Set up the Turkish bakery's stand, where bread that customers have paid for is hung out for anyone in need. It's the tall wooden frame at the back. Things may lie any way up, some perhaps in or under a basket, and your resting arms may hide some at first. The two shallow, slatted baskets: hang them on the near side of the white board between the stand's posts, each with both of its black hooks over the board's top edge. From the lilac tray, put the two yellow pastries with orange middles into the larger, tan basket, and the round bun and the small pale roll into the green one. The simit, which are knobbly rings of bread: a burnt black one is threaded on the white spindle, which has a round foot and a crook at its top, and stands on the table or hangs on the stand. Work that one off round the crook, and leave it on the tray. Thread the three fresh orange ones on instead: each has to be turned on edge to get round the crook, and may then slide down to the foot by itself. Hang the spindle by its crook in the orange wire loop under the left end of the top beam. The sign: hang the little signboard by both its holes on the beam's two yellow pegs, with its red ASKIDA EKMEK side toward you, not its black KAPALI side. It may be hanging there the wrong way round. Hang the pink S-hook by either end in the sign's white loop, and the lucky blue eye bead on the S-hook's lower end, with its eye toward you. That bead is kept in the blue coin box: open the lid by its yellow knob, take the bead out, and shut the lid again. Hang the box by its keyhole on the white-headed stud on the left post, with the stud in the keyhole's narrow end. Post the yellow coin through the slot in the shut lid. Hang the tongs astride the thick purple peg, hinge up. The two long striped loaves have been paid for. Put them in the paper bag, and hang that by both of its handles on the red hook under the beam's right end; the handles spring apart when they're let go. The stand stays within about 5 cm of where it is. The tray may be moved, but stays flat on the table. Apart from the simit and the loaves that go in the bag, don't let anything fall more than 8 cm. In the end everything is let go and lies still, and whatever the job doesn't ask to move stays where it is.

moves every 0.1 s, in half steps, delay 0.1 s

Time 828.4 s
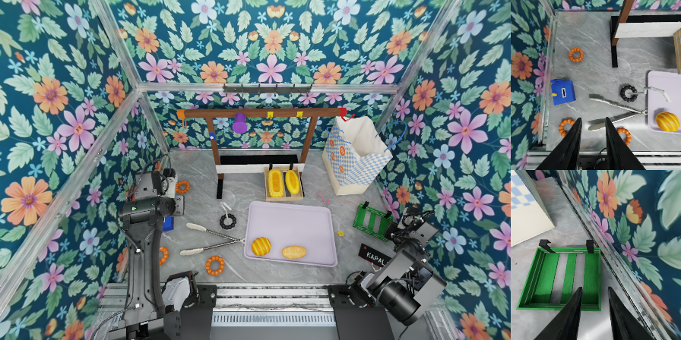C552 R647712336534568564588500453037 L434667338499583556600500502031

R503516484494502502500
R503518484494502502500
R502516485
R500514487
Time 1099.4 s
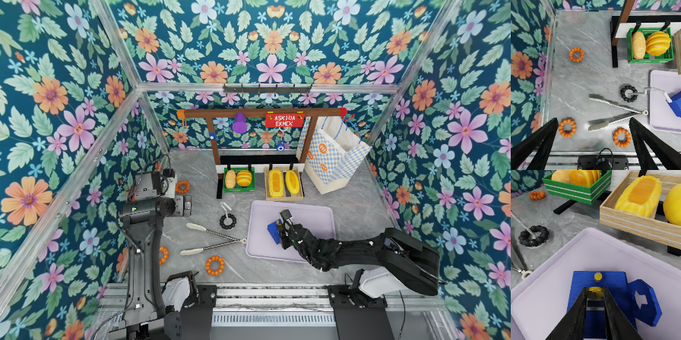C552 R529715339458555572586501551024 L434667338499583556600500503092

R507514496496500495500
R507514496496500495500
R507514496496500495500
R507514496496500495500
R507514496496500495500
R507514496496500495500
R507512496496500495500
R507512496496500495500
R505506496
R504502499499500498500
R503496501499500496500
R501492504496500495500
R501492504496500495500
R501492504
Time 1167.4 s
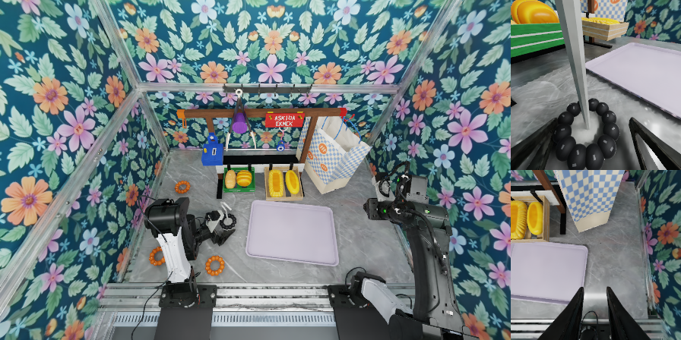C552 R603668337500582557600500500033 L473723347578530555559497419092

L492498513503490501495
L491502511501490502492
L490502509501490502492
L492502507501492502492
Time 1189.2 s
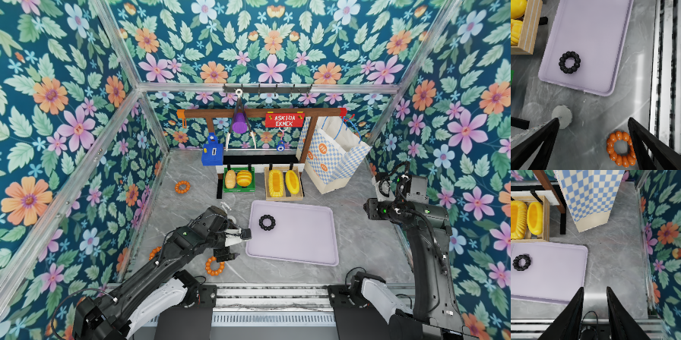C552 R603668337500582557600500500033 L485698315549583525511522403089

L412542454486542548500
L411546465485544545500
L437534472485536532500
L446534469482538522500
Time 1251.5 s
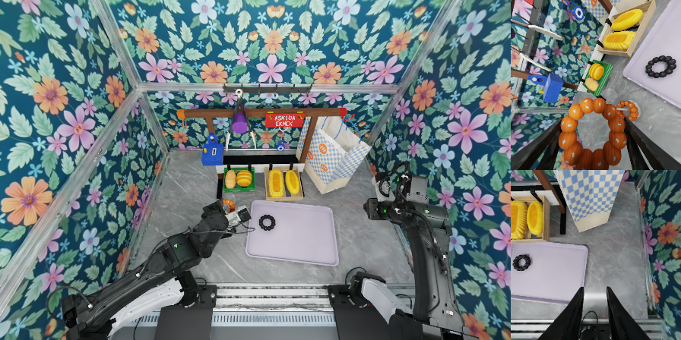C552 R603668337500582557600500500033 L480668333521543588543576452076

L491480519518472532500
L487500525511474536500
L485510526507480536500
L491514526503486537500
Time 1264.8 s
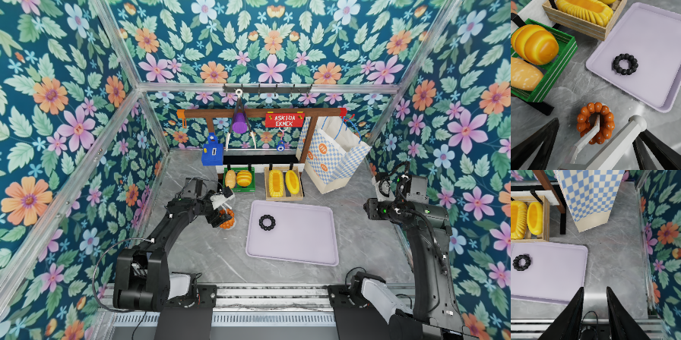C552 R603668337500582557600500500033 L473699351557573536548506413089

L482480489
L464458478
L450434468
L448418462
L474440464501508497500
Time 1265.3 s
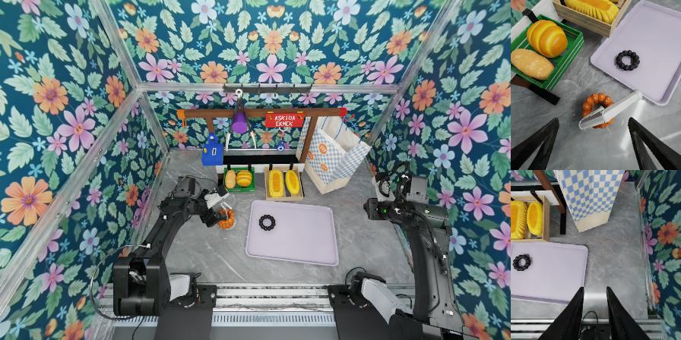C552 R603668337500582557600500500033 L466694349554575539552507415089

L494470466496510495500
L509492474494510494500
L511492482496508495500
L509490489500506494500
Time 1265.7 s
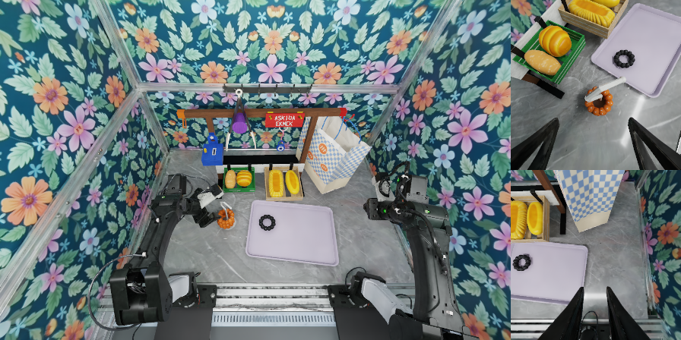C552 R603668337500582557600500500033 L463690346554575538551506414089

L508488493501506496500
L507488496503504495500
L504488499
L502492499
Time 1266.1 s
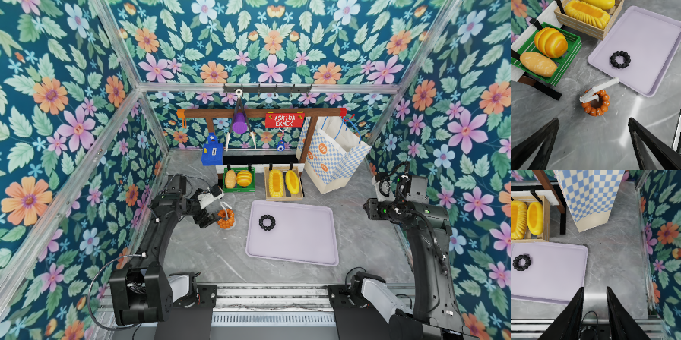C552 R603668337500582557600500500033 L464689345556574536549505413089

L500494500
L500496500
hold
hold
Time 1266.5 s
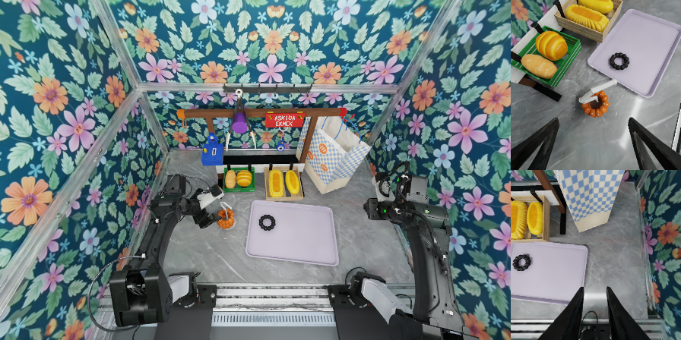C552 R603668337500582557600500500033 L464688345557573536549505413089

hold
hold
L499510503505500488460
L501520502511500476460
L503530501516502465468
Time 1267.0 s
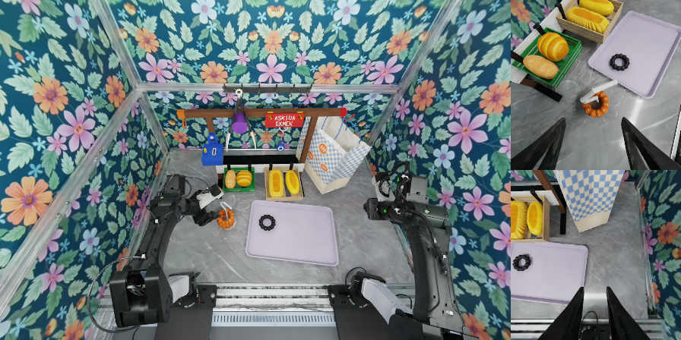C552 R603668337500582557600500500033 L464688345559572538550505413061

L508536500519504460489
L513526507523506459494
L513520508527508458500
L513518508528508456500
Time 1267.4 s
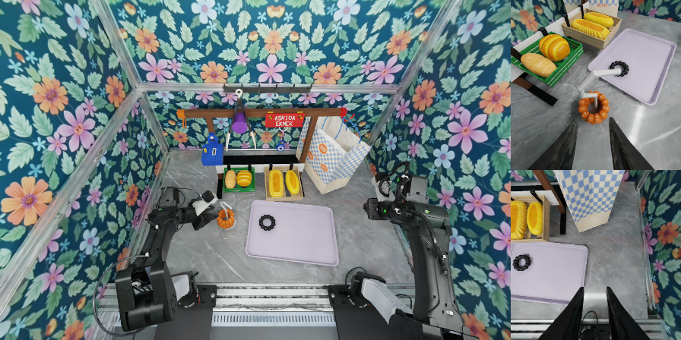C552 R603668337500582557600500500033 L463694344570557543552502414040

L511522507525506454500
L510520505522506457500
L510514505523506461500
L508504506521506468500
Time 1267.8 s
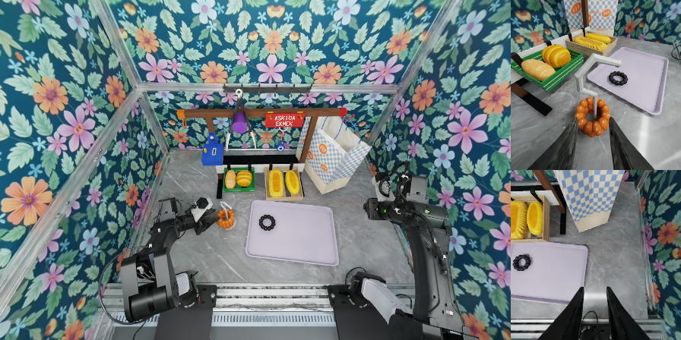C552 R603668337500582557600500500033 L463700345580538547551499414040

L508502504517506474500
L506498505514504479500
L504502501513504481500
L505506496510502484500
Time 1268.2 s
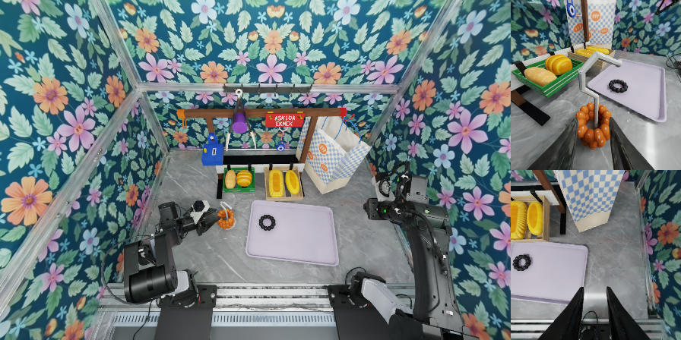C552 R603668337500582557600500500033 L464701346584523549550500414040

L503506497508502485500
L503504497508502487500
L503504497507500487500
L503504495507500489500
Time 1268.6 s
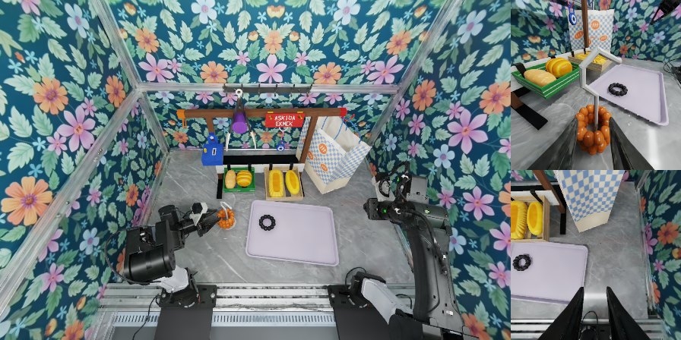C552 R603668337500582557600500500033 L464702346586516549550499413040

L503502495507500489500
L501502497507500489500
L503502495507500489500
L503496495508498493500
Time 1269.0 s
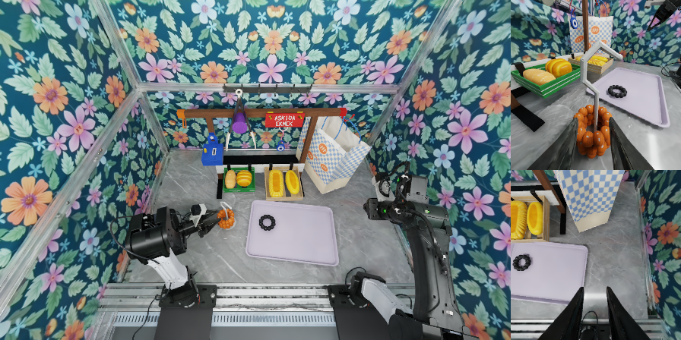C552 R603668337500582557600500500033 L464704346587510549549497413040

L503490495508498498500
L503488495506498500500
L502496493
L502500493
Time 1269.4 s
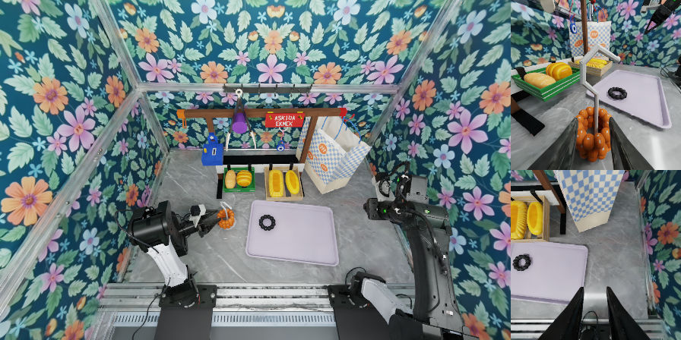C552 R603668337500582557600500500033 L464703346587506548548499412040

L501502496
hold
hold
hold
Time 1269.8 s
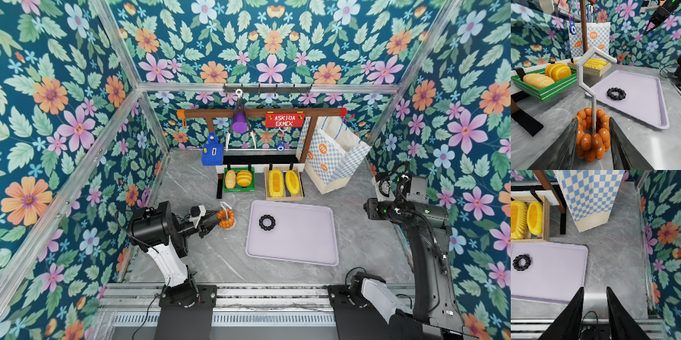C552 R603668337500582557600500500033 L464703345587506548548499413040

hold
hold
hold
hold
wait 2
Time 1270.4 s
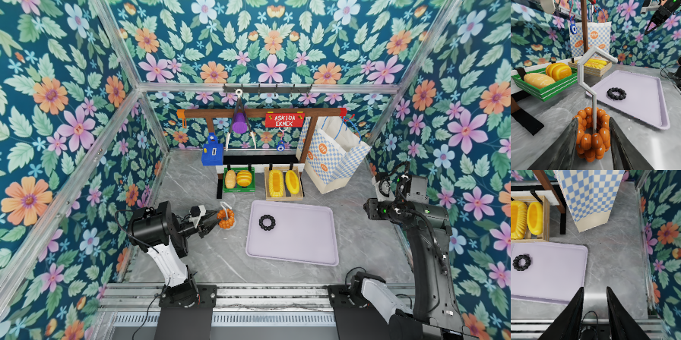C552 R603668337500582557600500500033 L464703345587506549549499413040

hold
hold
L514502506500506500500
L529502512500512500500
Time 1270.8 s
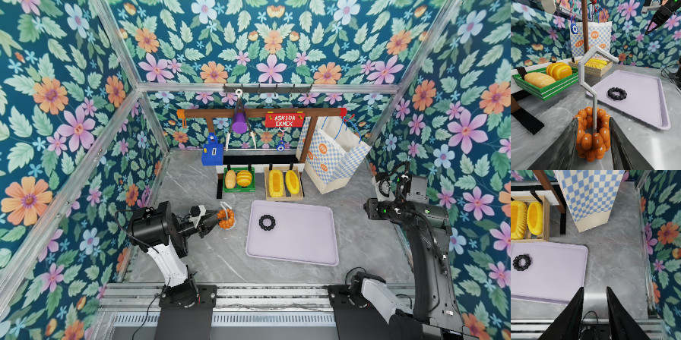C552 R603668337500582557600500500033 L464703345587506549549498413040

L527502512500512500500
L528502514500512500500
L526502515500510500500
L526502517499512498500
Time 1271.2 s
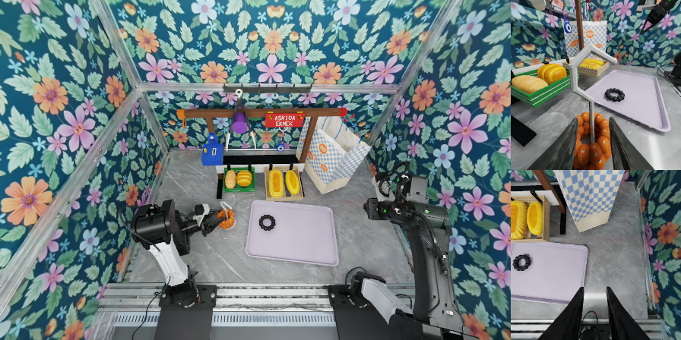C552 R603668337500582557600500500033 L468704346589506544544499410040

L521500512499510498500
L516500512500508500500
L516496510503506501500
L518496511503508501500
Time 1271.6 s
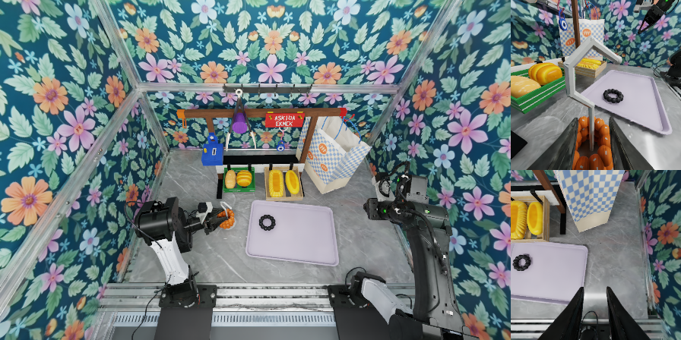C552 R603668337500582557600500500033 L471705348591506540540497409040

L521496512504508501500
L519496513504510501500
L516496510504508501500
L509498508502504499494
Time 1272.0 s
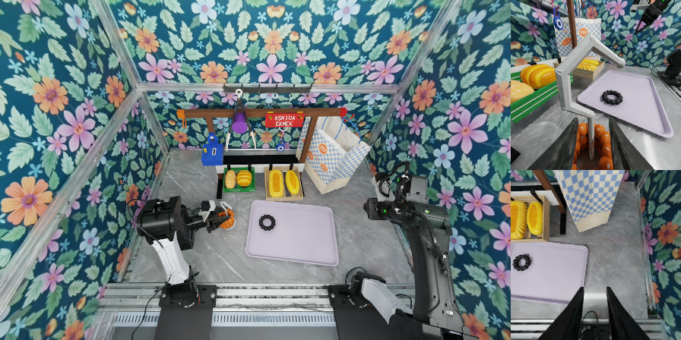C552 R603668337500582557600500500033 L474704349593506537537498407040

L508500504502504499494
L505500503502502499488
L506496505504502501488
L506494505504502501488
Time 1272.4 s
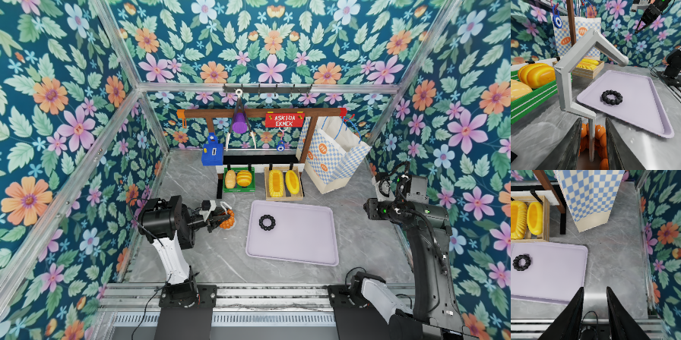C552 R603668337500582557600500500033 L474705349593507536537496407028

L503494503504502501488
L501494504504502501488
L501496502503502501490
L500498500502502499493
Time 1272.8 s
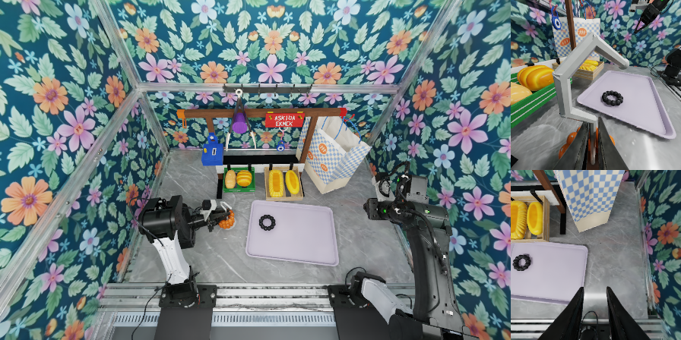C552 R603668337500582557600500500033 L474704350593506536536498407010

L501498497500502500495
L501498497500500500495
L501500497500500500495
L501500497500500500495
L501500497500500500504
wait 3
L497462499
L492424500
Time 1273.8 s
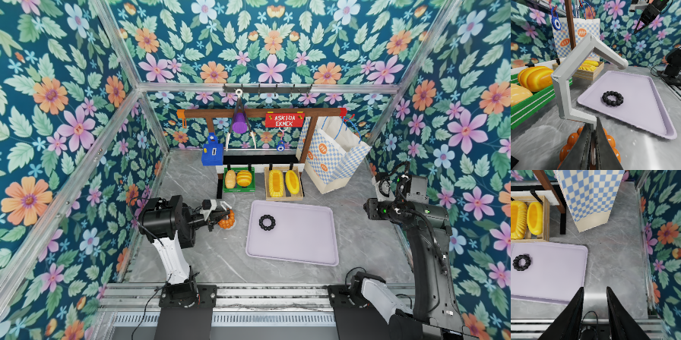C552 R603668337500582557600500500033 L475704350593506536536498407007

L461402515502488499500
L431408526500480500500
L411440536491476497500
L411458536486478496500
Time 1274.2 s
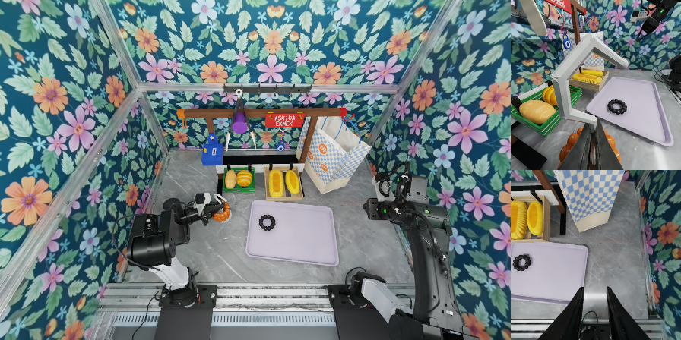C552 R603668337500582557600500500033 L468690352590505543542504410007

L424464530488482495500
L427460529492484496500
L429452533497484499500
L427450535500484500500
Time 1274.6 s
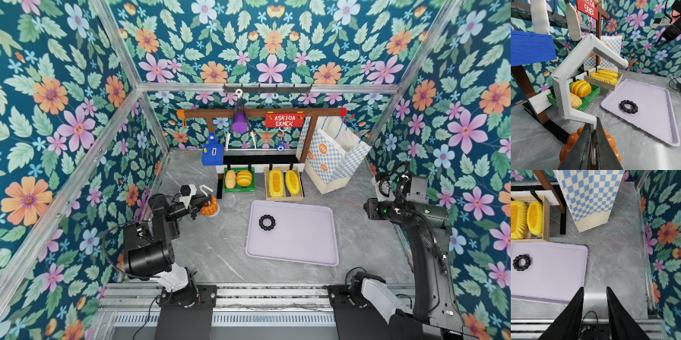C552 R603668337500582557600500500033 L455685358584506554554498416007

L428446539502484499500
L432444543502484499500
L434444544500484500500
L432446551500484500500
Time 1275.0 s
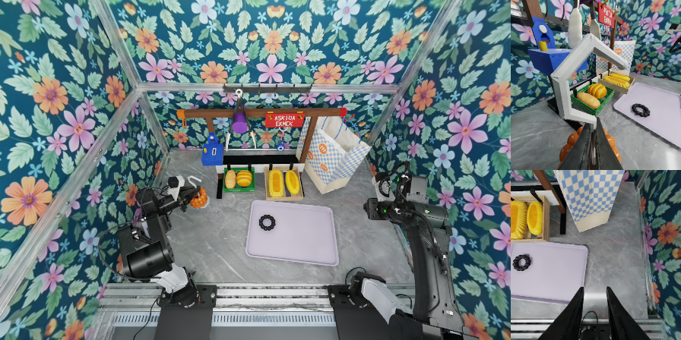C552 R603668337500582557600500500033 L445678364579506562562499421007

L429452554497482499500
L428456556497482499500
L426458559497480497500
L425454561497478499500
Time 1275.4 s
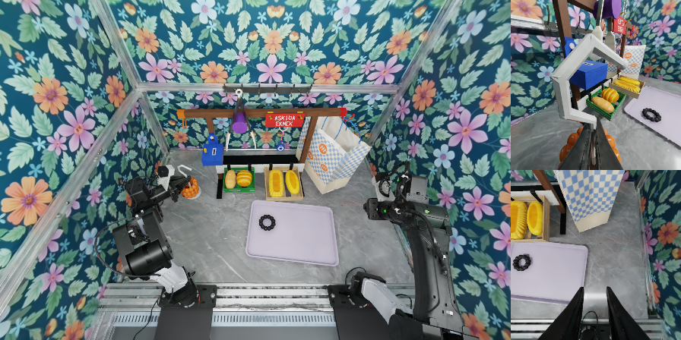C552 R603668337500582557600500500033 L436671371575506566566500425007

L427452561497478499500
L427450561497478499500
L426452563499478498500
L427454561499478498500
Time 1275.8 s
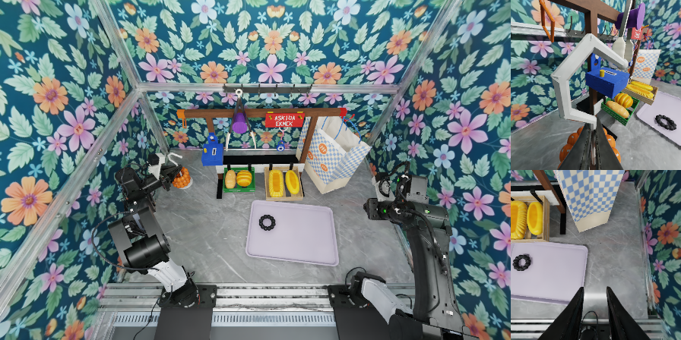C552 R603668337500582557600500500033 L426664380569506572572500431007

L439456572499480498500
L452454580500480500500
L464456578500482500500
L483464581500486500500
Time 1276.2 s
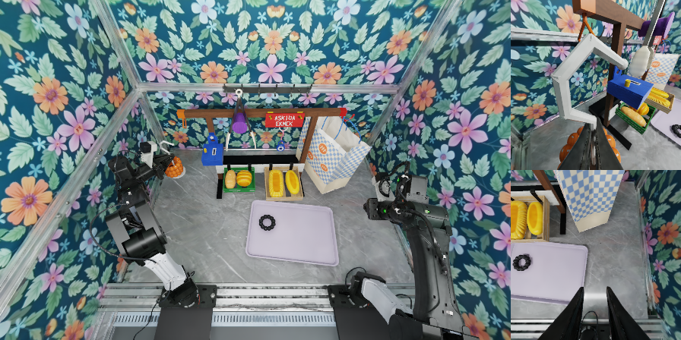C552 R603668337500582557600500500033 L418659390563506578578499437007

L497470576500490500500
L502474573502490499500
L497478556503490501500
L494476546504490501500
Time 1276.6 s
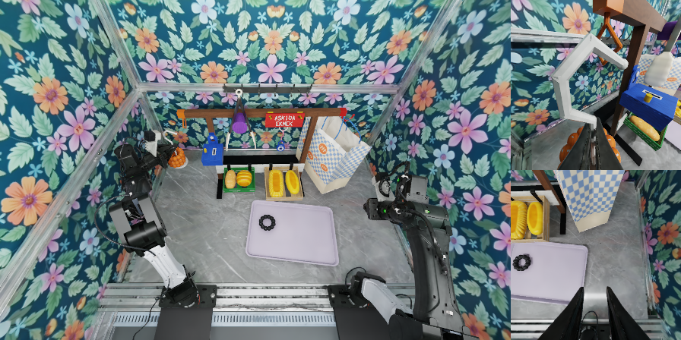C552 R603668337500582557600500500033 L420657401561507579579497439007

L494472540505492503500
L495470537508494504500
L496470533508494504500
L496472528508496504500
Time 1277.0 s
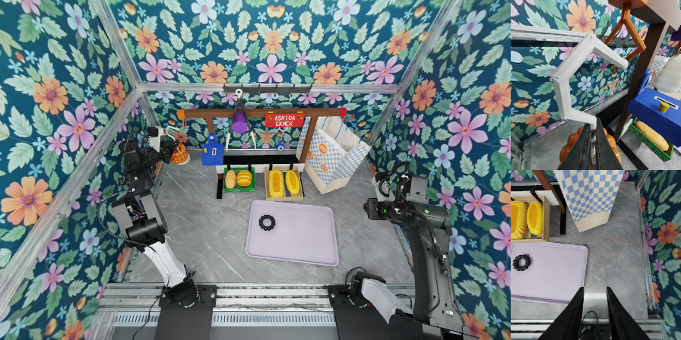C552 R603668337500582557600500500033 L420657407559508580581496441007

L496472526508496504500
L494472527508496504500
L496472526508496504500
L495472523508496504500
